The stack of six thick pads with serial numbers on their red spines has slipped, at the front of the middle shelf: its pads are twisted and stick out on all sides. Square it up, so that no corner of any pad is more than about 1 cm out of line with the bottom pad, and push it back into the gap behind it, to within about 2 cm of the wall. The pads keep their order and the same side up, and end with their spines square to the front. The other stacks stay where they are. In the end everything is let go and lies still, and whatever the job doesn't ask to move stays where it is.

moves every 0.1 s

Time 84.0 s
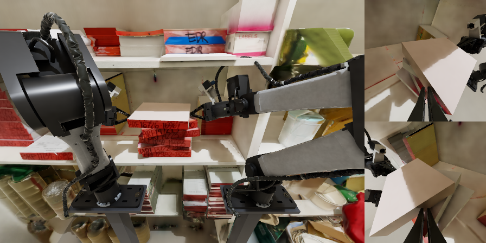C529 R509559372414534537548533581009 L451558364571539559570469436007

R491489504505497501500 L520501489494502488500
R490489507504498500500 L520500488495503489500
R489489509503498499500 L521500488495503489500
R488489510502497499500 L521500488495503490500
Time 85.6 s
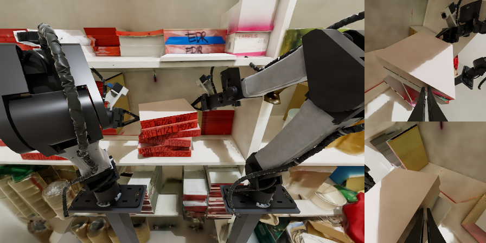C529 R510559390419540543556534575008 L459558360576535555564472429006

R483495484498485506500 L511500495498503493500
R483495482498486506500 L510500495498502493500
R483495482498486506500 L509501495498502493500
R483495482498486506500 L509501495498502493500
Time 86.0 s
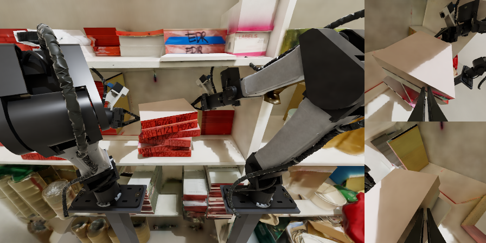C529 R510559390419540542556534576008 L459558360576535554564472428006

R483495482498486506500 L509500495498502493500
R483495482498486506500 L509501495497502493500
R483495482498487506500 L509501495497502493500
R489496487498491504500 L505500495497500495500
R496498492499495502500 L500500496497498498500
R502499498499499501500 L496500496496496501500
R508500502500503499500 L492500496496494503500
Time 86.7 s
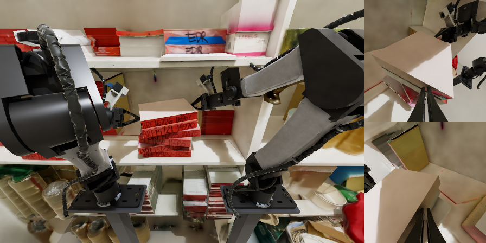C529 R510559390418539542555534576008 L459557360576536555565472429006

R514508491500509497500 L487507505495494502500
R518515478501514494500 L483515512493494501500
R519521472500515493500 L484520516493495499500
R520524472498512496500 L484524519493495499500
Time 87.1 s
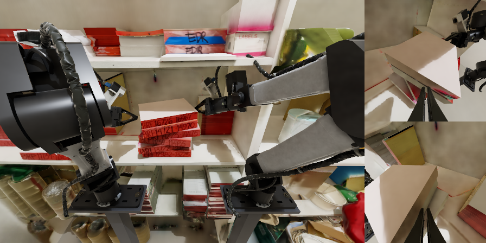C529 R514560384424540552564529571008 L456558363573537558568469433006

R518527471495508498500 L487526521494495498500
R515529475493506500500 L491524517494496498500
R508521475490499503500 L496524517494497497500
R501513477488493506500 L499524519494498496500
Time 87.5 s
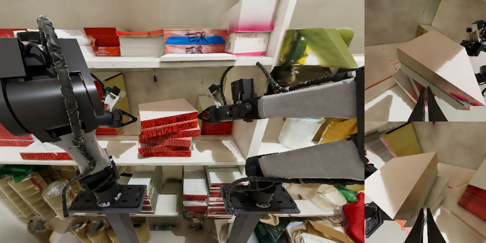C529 R518565376426541553566532568008 L454563368573537558568464437006

R494511479488490505500 L504520517497502497500
R488511480490489504500 L505514515501504500500
R487509482493490503500 L506506510504504499500
R489506484495491503500 L507501504504503497500
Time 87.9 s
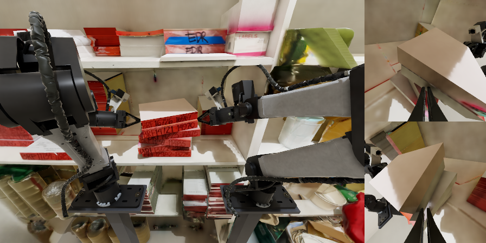C529 R516566373420541545560539570008 L455566372575536555566463435006

R491505484496492503500 L511499503503505495500
R494506485496494502500 L514498503502506494500
R496505484498495502500 L515498506502507494500
R497505484498496502500 L516498507501508493500
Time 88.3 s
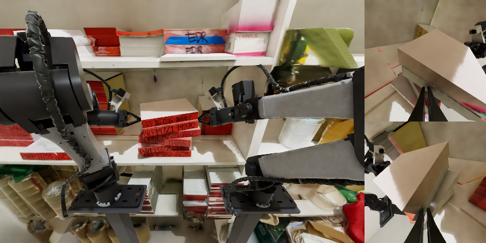C529 R516566372420540545559539570008 L456566374576535555565465432006

R497505484499497502500 L517499508501509493500
R497505484498497502500 L517499508500509494500
R497505485497497502500 L517499507500508495500
R496505486497496502500 L517499506500508496500
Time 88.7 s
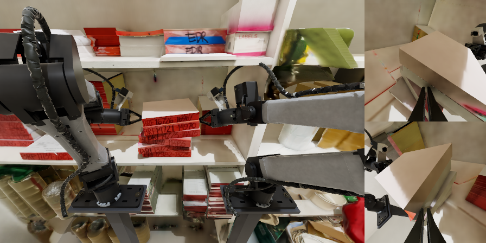C529 R518565370422539548562537570008 L458566377579533551561465429006

R495506487496496502500 L516499504500507496500
R495506487496496502500 L516499504500507496500
R496506487496496502500 L516499504499507496500
R496506487496496502500 L516500504499508496500
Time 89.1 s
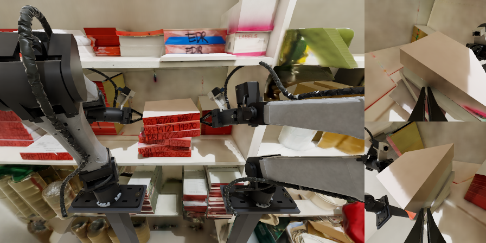C529 R518565370423539550563536569008 L459566379580533550559465427006

R495506487495495502500 L515500502499507496500
R494507488495495503500 L513500499499506496500
R493507489496495503500 L512500497499505496500
R493506489496494503500 L512500497499505496500
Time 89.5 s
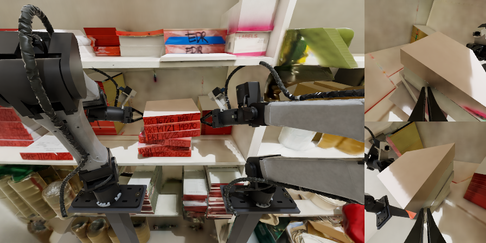C529 R519565370423539551563537568008 L460566380581533548558465427006

R493507489496494502500 L512500497499505496500
R494506489496494502500 L512500497499505496500
R494505489497494502500 L512500497499505496500
R494505489497495502500 L512500497499505496500
R489501484497491504500 L512500499500505497500
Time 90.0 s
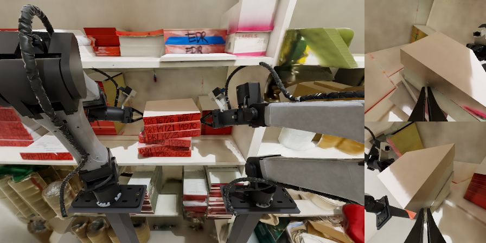C529 R519565370423539551563536568008 L460566381581533548558465427006

R483498478497486506500 L511501500501505497500
R484498479496487505500 L511501500501505497500
R484499480496487505500 L511501499500505497500
R496499489497495503500 L500500500500500499500
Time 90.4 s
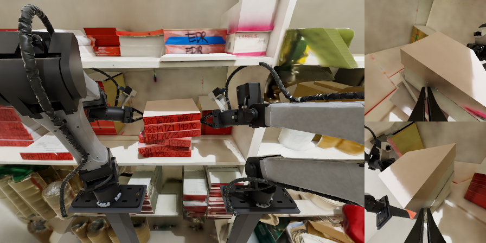C529 R519565369423538551563537568008 L460566381581533548558466426006

R508500498498503500500 L489500501499495501500
R509509500496506499500 L487512509495493499500
R509519504494509498500 L486523517492492496500
R509531504492508500500 L492532524489493494500
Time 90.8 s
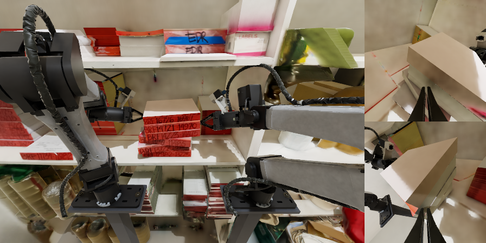C529 R519568367422539549562541567008 L458568383580533550560460430006

R510537505491507501500 L498538525487493493500
R504525507496504501500 L505527519493497497500
R498515507499501499500 L509515515499500501500
R494505502500498500500 L506505510502501502500
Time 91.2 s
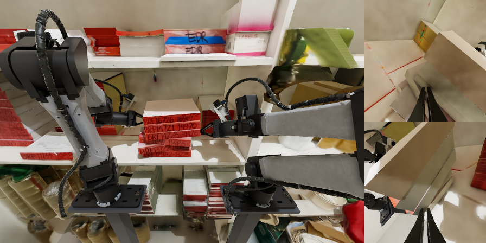C529 R519576367422541546562547563008 L460575388582532548558452434006

R490492500504495502500 L504505506
R485489493504490504500 L505505502501501500500
R480486487504486507500 L507504500501502499500
R481486487503486507500 L507504499
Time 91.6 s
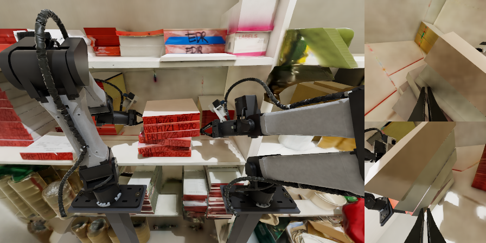C529 R519576367421541546561547563008 L459574389581533549559453434006

R479485484504484508500 L508504499500503498500
R477484481505482510500 L509503499499504497500
R477485480506482510500 L509504501499504496500
R477485480508481511500 L509504502498503495500
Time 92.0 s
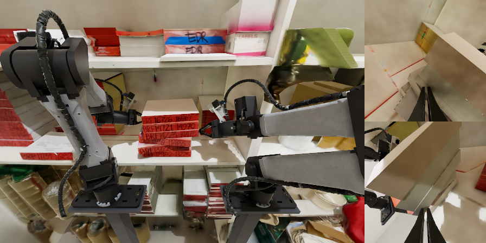C529 R517576366419538544558547566007 L459574390581532549559453434006

R477485480507481511500 L510504502498503495500
R477485480507480511500 L510504502498503495500
R477485481507481510500 L511503502498504496500
R478486482507481509500 L511503502498504496500
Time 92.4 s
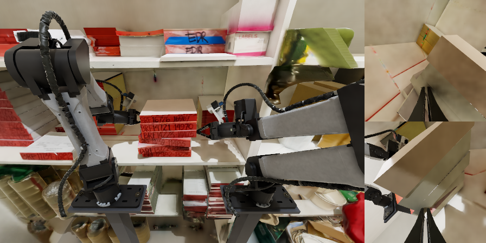C529 R515576364414533540551548571007 L458575392581532550559453435006

R479486483506482508500 L512504501498504496500
R480486485506483507500 L513504501499504497500
R481487487506484506500 L514504501499504497500
R481487489506485506500 L514504501500504498500
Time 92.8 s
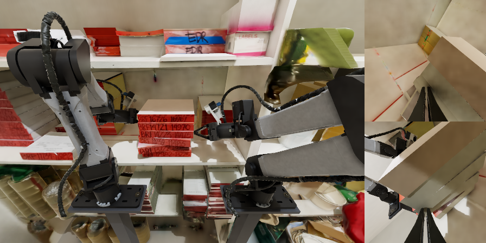C529 R512575362410529532543549575007 L458574395580531552560454435006

R484488491506487505500 L515505498499505497500
R500500500500500500500 L500500500500500500500
R500500500500500500500
R501499500
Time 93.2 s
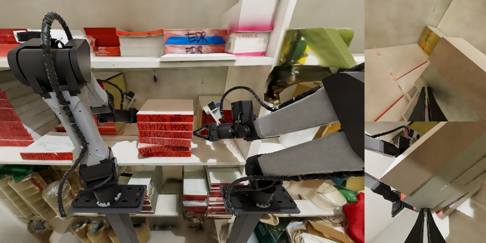C529 R511575361409528529540551576007 L458574395579532552561454435006

hold
R503501506501503498500 L502502500
R505502511502506497500 L502504500499500501500
R505502512503506496500 L502504500
R504499511503505497500 L505504498499502500500
R502497510504504498500 L508503497499503499500
R501496510505503498500 L510502496499503498500
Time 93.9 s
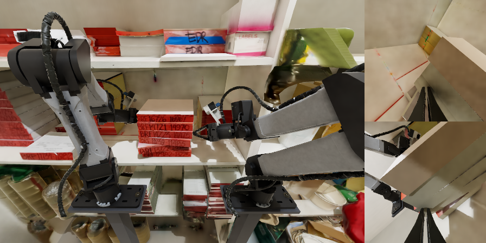C529 R511575361409528529540551576007 L458574395579532552561454435006

R499495509506502498500 L511502496498504496500
R498494509507500499500 L513502495498504495500
R496495510508498499500 L514502497499504494500
R495494510510496500500 L514502499500504494500
R495493510510497500500 L514502499500504494500
